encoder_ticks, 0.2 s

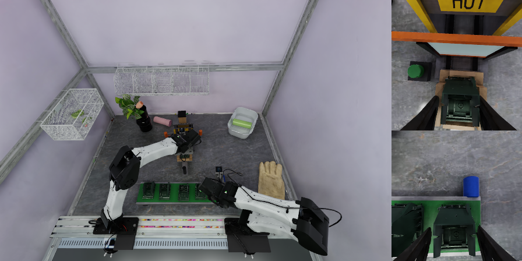R joints 60 59 31 -47 25 56, 154 -179 73, 49 0 -87, 1 -100 1, 64. L joints -47 122 98 -46 -26 -49, 387 6 79, 52 10 -85, 13 -99 -4, 59. Camera -128 -87 884, 63 2 -77, 1 -100 -2
2733,2714,2400,1510,2335,2688,64,1511,3440,3160,1523,1749,1490,59

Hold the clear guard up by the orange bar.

2732,2704,2460,1426,2334,2694,64,1510,3422,3206,1460,1761,1491,60
